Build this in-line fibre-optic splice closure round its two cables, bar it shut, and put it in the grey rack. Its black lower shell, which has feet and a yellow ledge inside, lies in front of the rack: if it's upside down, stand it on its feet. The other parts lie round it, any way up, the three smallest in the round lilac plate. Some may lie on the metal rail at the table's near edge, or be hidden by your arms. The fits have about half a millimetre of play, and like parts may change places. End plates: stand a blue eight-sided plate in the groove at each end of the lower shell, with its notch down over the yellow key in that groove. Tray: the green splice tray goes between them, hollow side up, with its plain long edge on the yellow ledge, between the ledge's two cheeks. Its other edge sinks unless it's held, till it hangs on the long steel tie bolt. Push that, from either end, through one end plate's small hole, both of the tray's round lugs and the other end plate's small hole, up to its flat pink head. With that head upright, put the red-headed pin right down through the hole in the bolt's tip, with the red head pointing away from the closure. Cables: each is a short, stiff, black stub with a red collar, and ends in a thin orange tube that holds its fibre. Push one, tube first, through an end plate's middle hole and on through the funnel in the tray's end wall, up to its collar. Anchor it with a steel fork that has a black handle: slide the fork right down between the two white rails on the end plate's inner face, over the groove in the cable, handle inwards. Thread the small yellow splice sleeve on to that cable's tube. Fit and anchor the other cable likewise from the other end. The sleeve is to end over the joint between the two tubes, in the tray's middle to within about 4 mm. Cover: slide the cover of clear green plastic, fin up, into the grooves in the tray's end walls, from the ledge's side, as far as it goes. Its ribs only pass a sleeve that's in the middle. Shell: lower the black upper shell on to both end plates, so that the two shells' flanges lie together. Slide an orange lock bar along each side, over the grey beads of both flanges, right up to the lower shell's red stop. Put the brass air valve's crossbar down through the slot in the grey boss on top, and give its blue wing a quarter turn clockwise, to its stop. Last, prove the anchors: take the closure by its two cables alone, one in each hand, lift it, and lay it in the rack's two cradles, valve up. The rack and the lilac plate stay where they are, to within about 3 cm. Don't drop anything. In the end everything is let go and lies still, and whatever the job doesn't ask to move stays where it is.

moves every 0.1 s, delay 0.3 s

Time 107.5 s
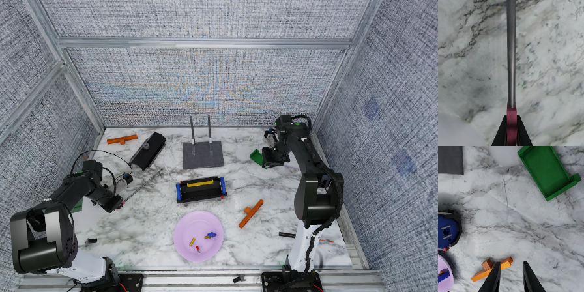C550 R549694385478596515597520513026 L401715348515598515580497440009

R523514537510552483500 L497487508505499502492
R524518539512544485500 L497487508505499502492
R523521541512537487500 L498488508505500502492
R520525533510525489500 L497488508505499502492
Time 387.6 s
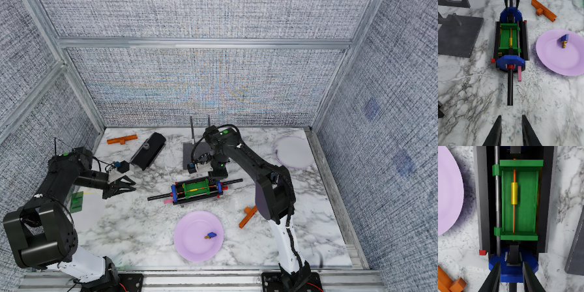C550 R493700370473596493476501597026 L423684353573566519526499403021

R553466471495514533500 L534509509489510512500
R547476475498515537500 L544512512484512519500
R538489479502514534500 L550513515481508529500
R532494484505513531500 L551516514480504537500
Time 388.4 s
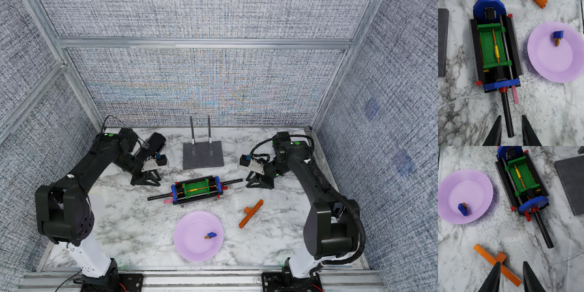C550 R528684356434575505512505599026 L447687359554584493506487401021

R507501498504503506500 L526529516508483533500
R505501498503503505500 L520530518509487524500
R502500499503501504500 L509530515507491515500
R499499499503500504500 L503527515506494509500
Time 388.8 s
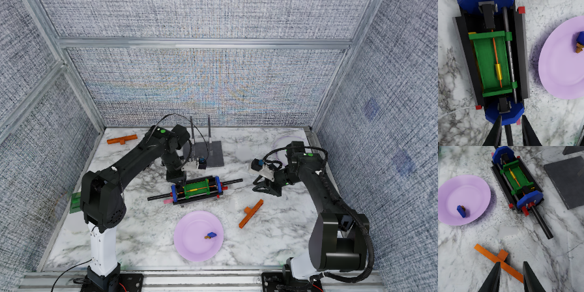C550 R533684354429569513520502598026 L468694362517598492515490402021

R498498499502500504500 L501522513506496505500
R498499499502500504500 L500521509504497504500
R498499499502500504500 L499518507503498503500
R498499498502500504500 L499512507503498503500
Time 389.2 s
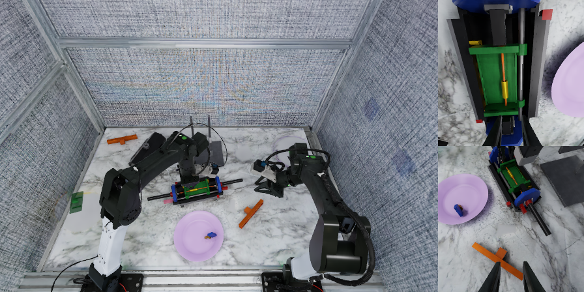C550 R534685354429568515522501598026 L472702364503600497522496403021

R498499498501500504500 L499509507503499503500
R498499498501500504500 L499507506502499503500
R498499498501500504500 L499508505502499503500
R498499498501500504500 L498507505502499503500
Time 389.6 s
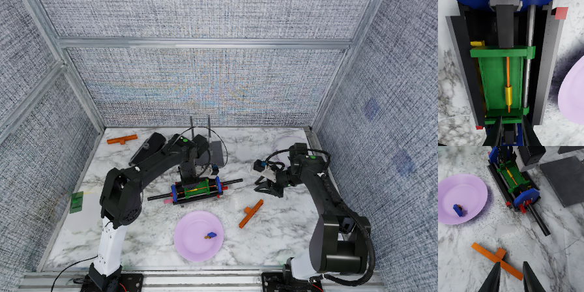C550 R534685354429568515522500598026 L472705365502600498524498403021

R498499498501500504500 L499507505502499503500
R498499498501500504500 L499507505502499503500
R498499498501500504500 L499507504502499503500
R498498499501500503500 L499507504502500502500
R499498500 L499507504502500502500
L498507504501500503500
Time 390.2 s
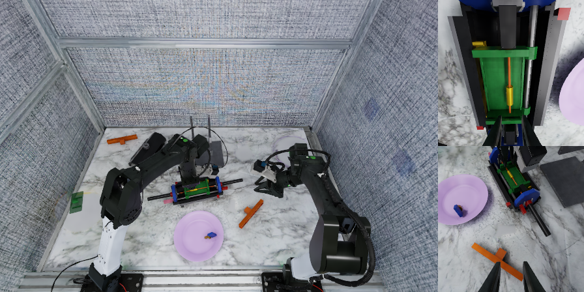C550 R534685354428568515522501598026 L472705365502600499525498403021

L498506504501500503500
L498506504502500503500
L499505504502500503500
L499506504
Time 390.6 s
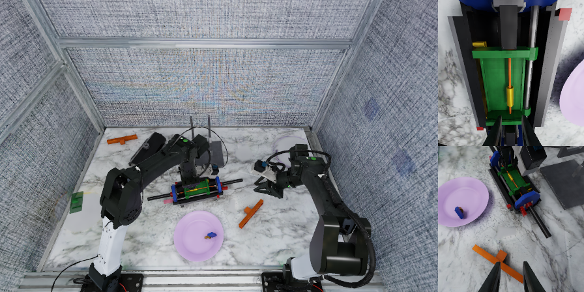C550 R534685354427566516522501598026 L472706365502600499525498403021

L498505504
L498505504
L498505504
L499505504
L499506504
L499505503
L500505503
L500505503
L500510502501500501500
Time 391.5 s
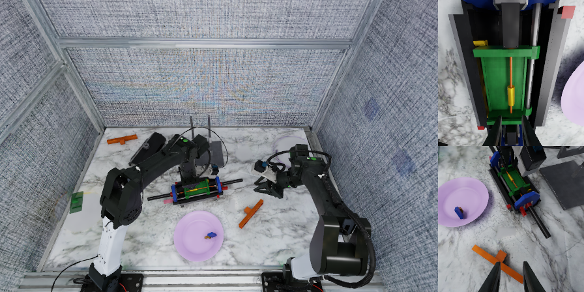C550 R534685354427566516522500598026 L472706366501600499525499403021

L501514502501500500500
L500518501501500499500
L501518502
L503515503502500497500
L505511504503500497500
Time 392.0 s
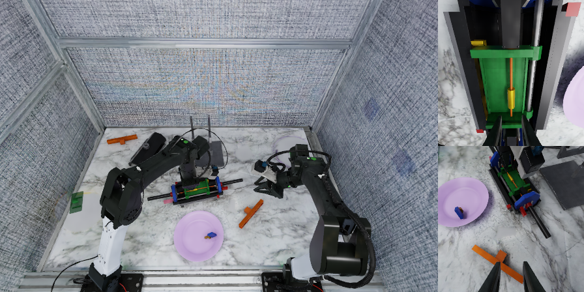C550 R534685354427566516522500598026 L472708365501600499525499403021

L505509504503500497500
L505506504503500498500
L504503504
L503502503
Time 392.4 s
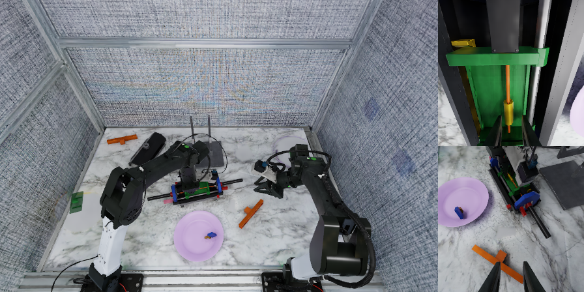C550 R534685354427566516522500598026 L471714365501600498525498403021

L502502503
L502502503
L502502502
L503502502
L502500502
hold
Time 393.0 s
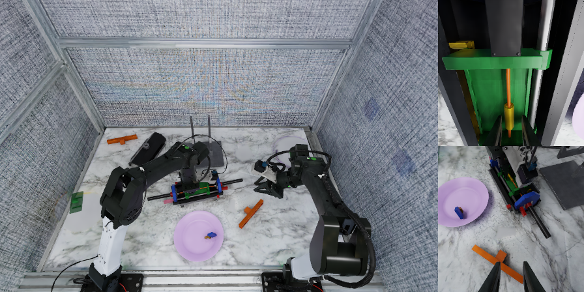C550 R534685354427566516522500598026 L472714365502600499525499403021

hold
L501500501500500499479
L501499501500500499479
L500499499500500499492
L501500499500500500492
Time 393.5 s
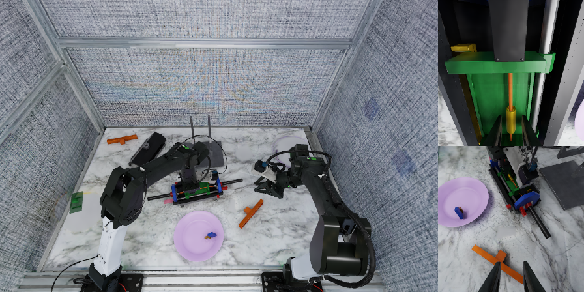C550 R534685354427566516522500598026 L472715366502600500525500403015

L501500499500500500492
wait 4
L502499500
L504499500
L506499501499500501492
L508499502
L509499502499500502492
L509500502
L506500501
L503500501
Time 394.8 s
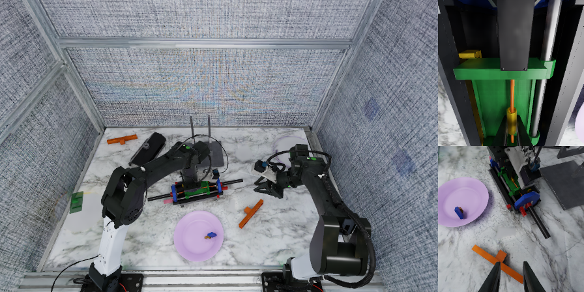C550 R534685354427566516522500598026 L473715366503600500525500403009

hold
hold
hold
hold
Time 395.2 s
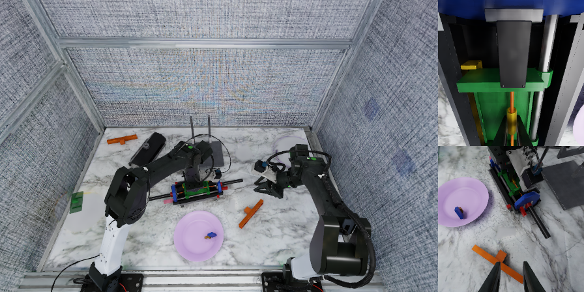C550 R534685354427566516522500598026 L475715367502600500525500403009

hold
hold
hold
hold
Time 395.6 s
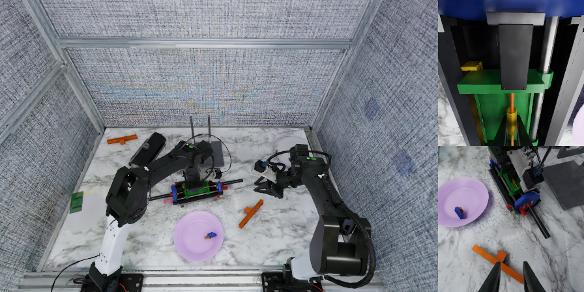C550 R534685354427566516522500598026 L475715367502600500525499403009

hold
hold
L500500500500500501514
L500500500500500501513
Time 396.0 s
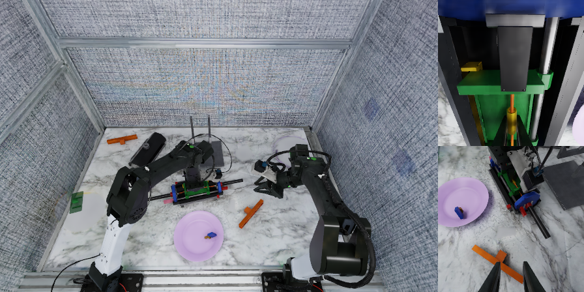C550 R534685354427566516522500598026 L475715367501600500525499403009

L500500500500500501511
hold
hold
hold
L500489500500500499500
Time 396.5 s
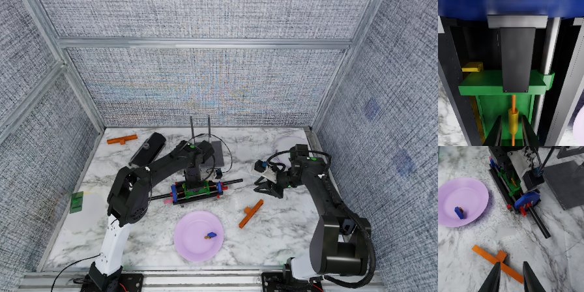C550 R534685354427566516522500598026 L475714367500600500525500403021

L500478500
L491463500501494499500
L481454498501489500500
L460456494503475503500
L444454494507464506500
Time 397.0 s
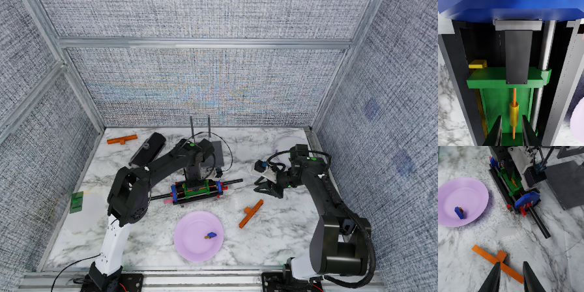C550 R534685354427566516522500598026 L476711368500600501525500403021

L432458496511455507500
L430466496513452508500
L432477496513451508500
L435484497514450508500
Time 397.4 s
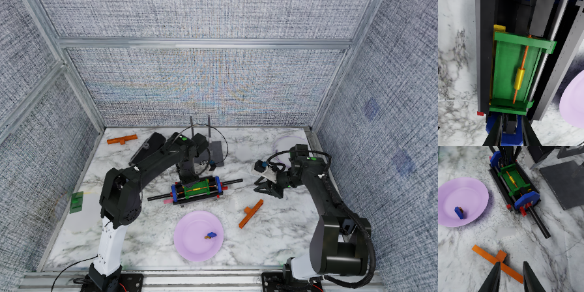C550 R534685354427566516522500598026 L467702366496600502545504411021

L437486499516450508500
L437486500519450508500
L438486501521450507500
L438487501522450507500
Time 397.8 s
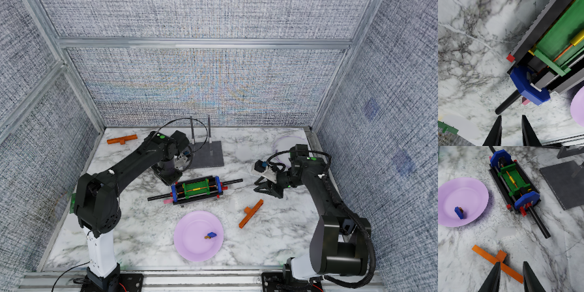C550 R534685354427566516522500598026 L447696364484598507580517442021

L437488502523450507500
L437490501524451508500
L437491500525451509500
L437491499525452509500
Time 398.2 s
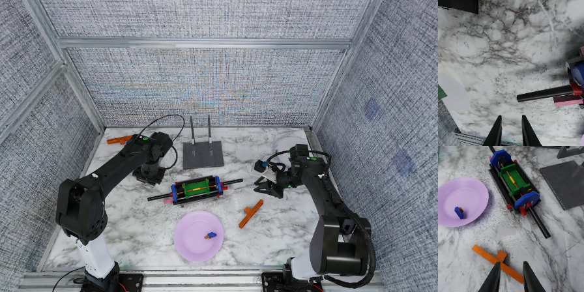C550 R534685354427566516522500598026 L429694363471595510595530489021

L437492499526452510500
L436493498526453510500
L435494497526453511500
L435494496527453512500
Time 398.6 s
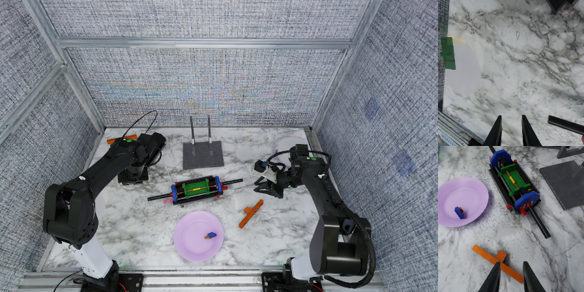C550 R534685354427566516522500598026 L411695363458590509585535539021

L434496495527454514500
L433498494526454515500
L430501493525455516500
L428506493524455517500
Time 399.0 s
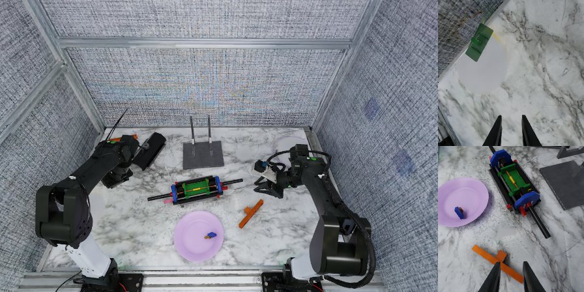C550 R534685354427566516522500598026 L392696362447585504553530579021

L429514491520457516500
L430519491517460516500
L438521492512469513500
L444519495509477510500
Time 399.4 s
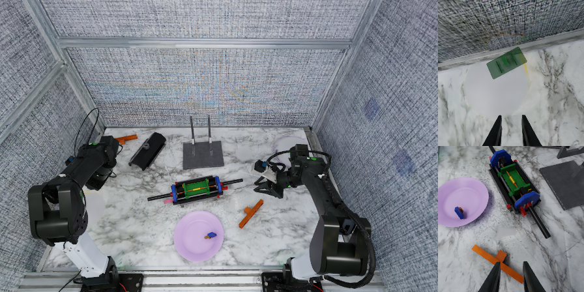C550 R534685354427566516522500598026 L371697360437578495508513599021

L460516499507485508500
L471515501505491507500
L483513502503496506500
L489512501502498505500
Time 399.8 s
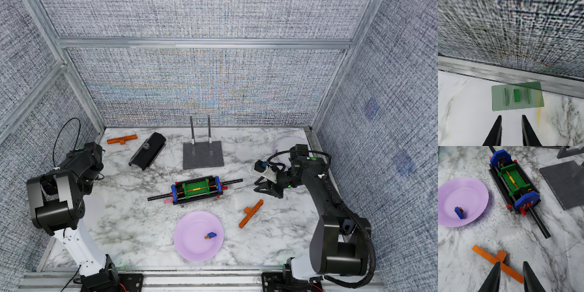C550 R534685354427566516522500598026 L354707357435574479475505597021

L493507498501499505500
L494504495500499504500
L495502494499499504500
L495500493498499504500
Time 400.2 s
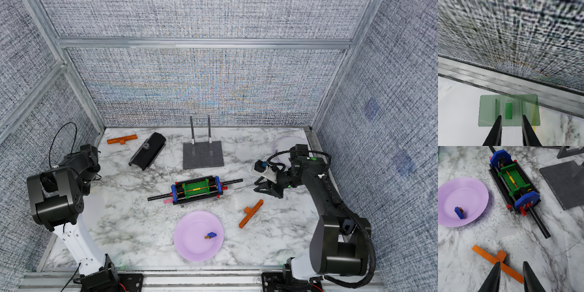C550 R534685354427566516522500598026 L349711358435573479470500595021

L495500493498499503500
L495500492497499503500
L495500492497499503500
L496500492497499503500
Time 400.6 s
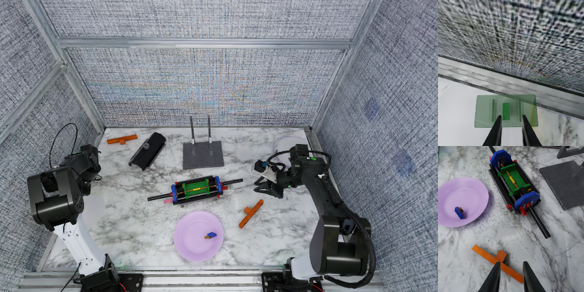C550 R534685354427566516522500598026 L349712359434573480470498595021

L495500492498499503500
L495500492498499503500
L495500492498499503500
L496500492497499503500
L496500492497499503500
L497499493498500503500
L497500494498500502500
L497500494498500502500
L497498495
L497498495
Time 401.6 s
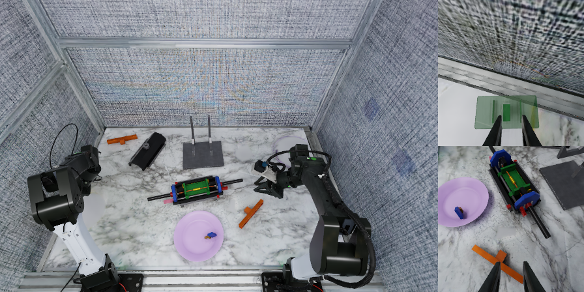C550 R534685354427566516522500598026 L349713358434572480470499595021

L497498495
L497498495
L497498495
L497498496
L497498497
L498497498
L498498498
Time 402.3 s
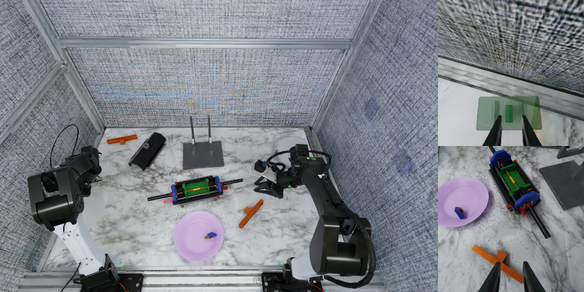C550 R534685354427566516522500598026 L349713358433572479470499595021

L498498499
L498497499
L498497499
L498497499
L498497499
L498497499
L499497499
L499498499
L500498500
L500498500
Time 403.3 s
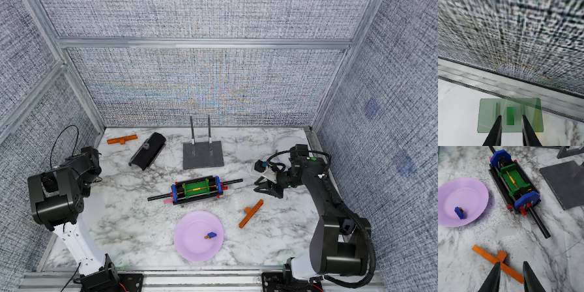C550 R534685354427566516522500598026 L348713357433571478469500595021

L500498500
L500498500
L500498500
L500498500
L500498500
L500503500500500500505
L500509500500500500505
L500514500
L501518500
L500520501
L500522501
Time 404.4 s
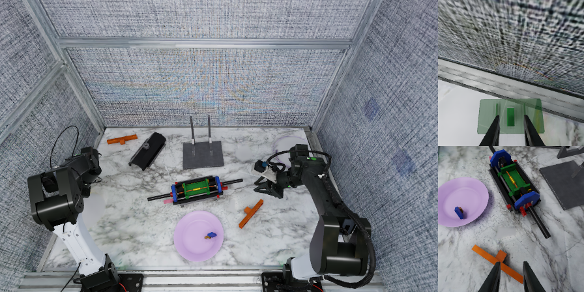C550 R534685354427566516522500598026 L348714357433571479469500595025

L500522501
L500521500
L500516501
L500513500
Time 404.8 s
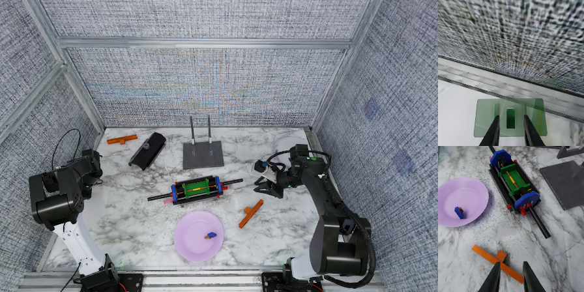C550 R534685354427566516522500598026 L348717357432571480469498595025

L500511500
L501510499
L501511498
L501511498
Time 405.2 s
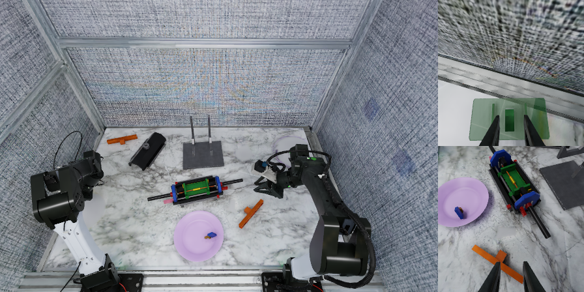C550 R534685354427566516522500598026 L348719357432571480470498595025

L501510498
L501510498
L501510498497500499500
L501510498
L501510498
L501511498497500499500
L501511498
L501509499
L501506499
L501506499
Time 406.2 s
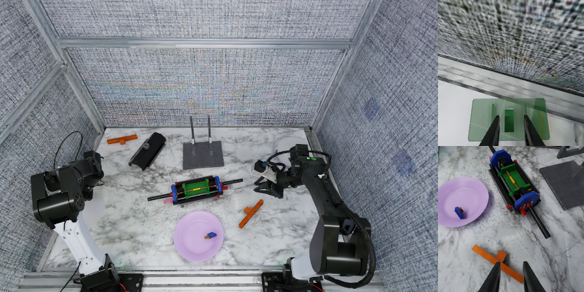C550 R534685354427566516522500598026 L348719357432570480470498595025

L501506499
L501506499
L501506499
L501506499
L501505499
L500504500
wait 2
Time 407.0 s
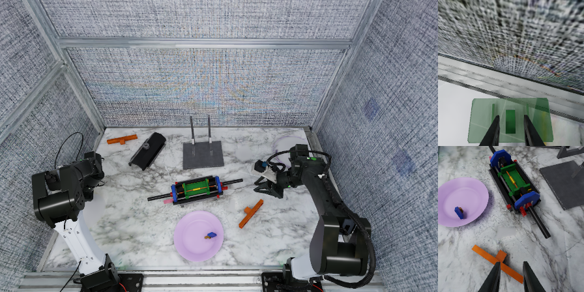C550 R534685354427566516522500598026 L348721357432570479470500595025

hold
hold
L500500500500500500475
L500500500500500500475
L500500501501500500490
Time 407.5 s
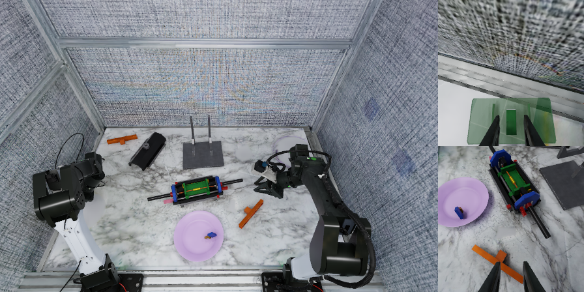C550 R534685354426566516522500598026 L348721357433571478470500595025

L500500501501500500492
L500500500500500500492
L501500500500500500492
hold
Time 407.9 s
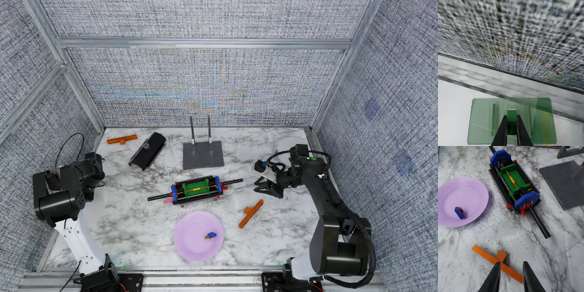C550 R534685354426566516522500598026 L348722357432570478470500595009

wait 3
L500488500
L500477500
L506457504500502500492
L510438510502504500492
L519419512503507501492
L529409511504509501492
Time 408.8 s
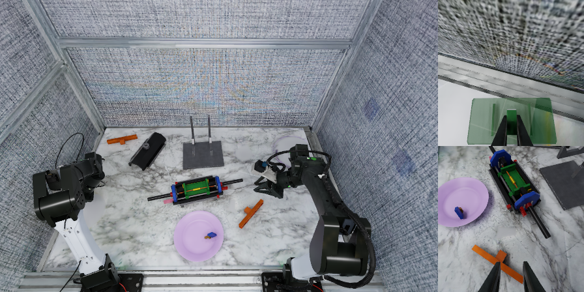C550 R534685354426566516522500598026 L348721356433570477470502595009

L540409504502512500492
L545414495499513500492
L549421486498515499491
L551424481498516499491
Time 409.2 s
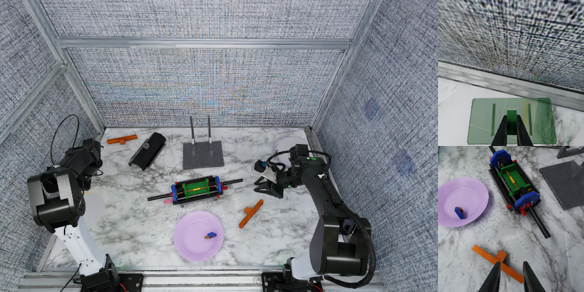C550 R534685354426566516522500598026 L353701362431570484476499597010

L554428476498518500491
L556430474499520500491
L559435471505523499491
L560438470511525499491
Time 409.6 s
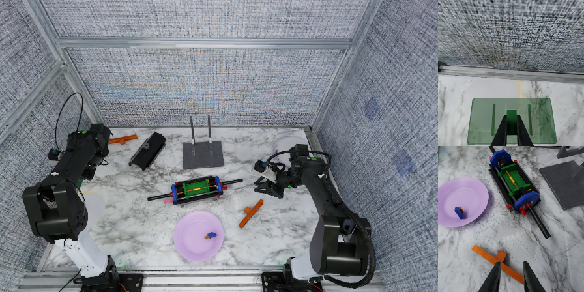C550 R534685354426566516522500598026 L369678362429570496493498600010

L564444475512531497491
L567451483511536496492
L569469503499538498491
L572484520489539501491
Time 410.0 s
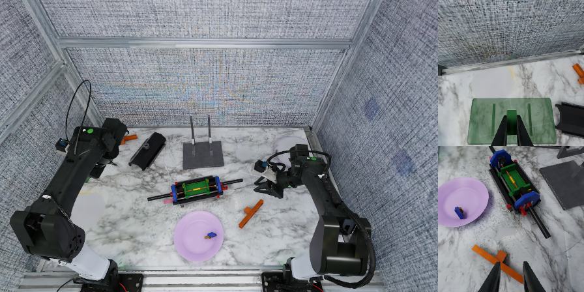C550 R534685354426566516522500598026 L389659357431570520520491598010

L570502536487536503491
L569517542487534503491
L566525543492531500491
L566523547499529497491
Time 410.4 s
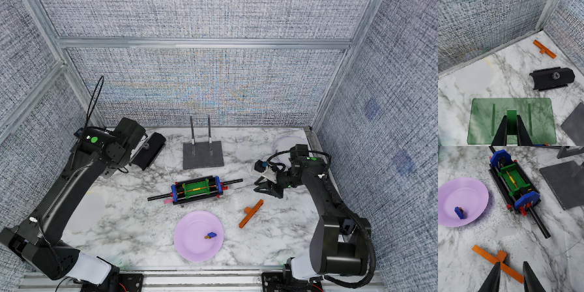C550 R534685354426566516522500598026 L412649359444569546556491583010

L567525548504527495491
L568531548505525495491
L568539547505523495491
L569543546505522495491
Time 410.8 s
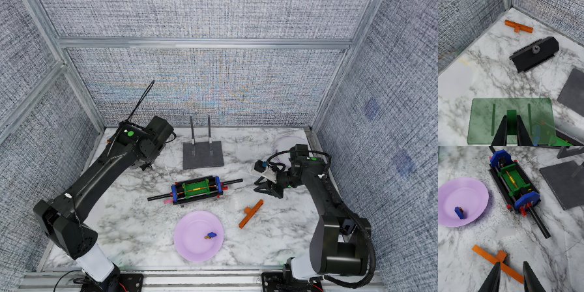C550 R534685354426566516522500598026 L430659372455573551577504563010

L566546541506521494491
L564547538507519494491
L559546532507517493491
L555545529508515492491
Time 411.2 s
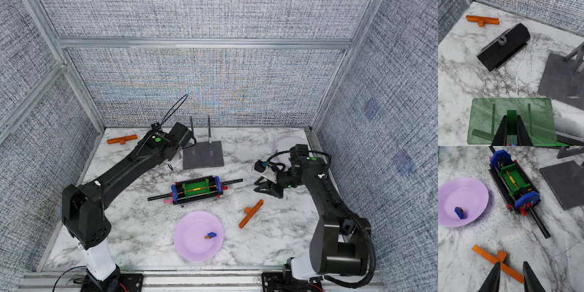C550 R534685354426566516522500598026 L447675384465573559589506545010

L547540523507512492492
L542535519507510492492
L534521509507507492492
L528511498507506492491
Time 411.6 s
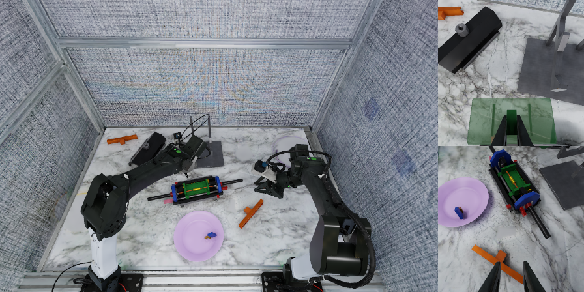C550 R534685354426566516522500598026 L460695391473573563594507532010

L523502493506504493492
L520496494506503493491
L517487500506502492491
L512484503506501492491
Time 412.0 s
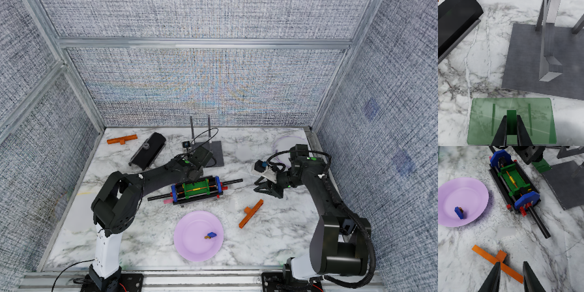C550 R534685354426566516522500598026 L466707390477573565596506527010

L510482505506500493491
L510483504506500493491
L510482504505500493491
L510483504505500493491
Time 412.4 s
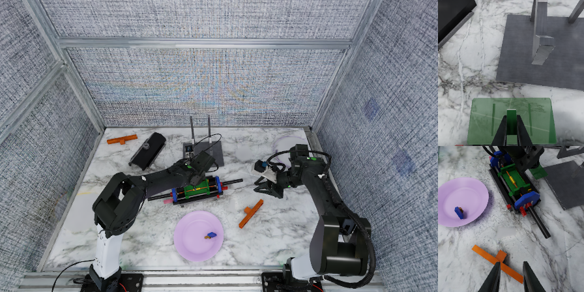C550 R534685354426566516522500598026 L469710389479573565597506524010

L509483504505500493491
L510483504505501494491
L509483504505501494491
L509483504505501494491
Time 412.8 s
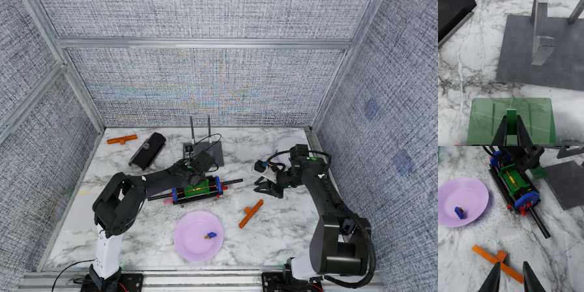C550 R534685354426566516522500598026 L469710389479573566597505525010

L510483504505501494491
L509483504505501494491
L509483504505501494491
L509483504505501494491
L509483504505501494491
L509483504505501494491
L509484503505501494492
L507485502504501495491
L506489501502501496491
L504493500
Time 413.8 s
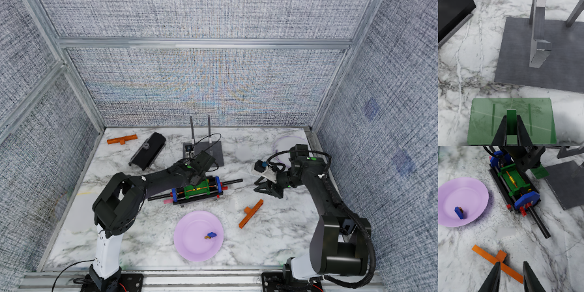C550 R534685354426566516522500598026 L469709389480572567597503525010

L504496500
L503496500
L503496500
L503496500
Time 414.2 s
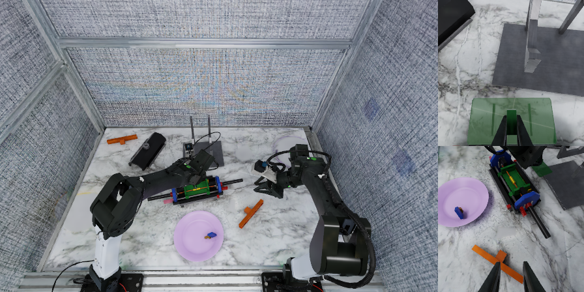C550 R534685354426566516522500598026 L470706390482571569597500525010

L504496500
L504496500
L503496500
L503496500
L503496500
L503496500
L503496500
L503496500
L502496500
L502496500
L501498500
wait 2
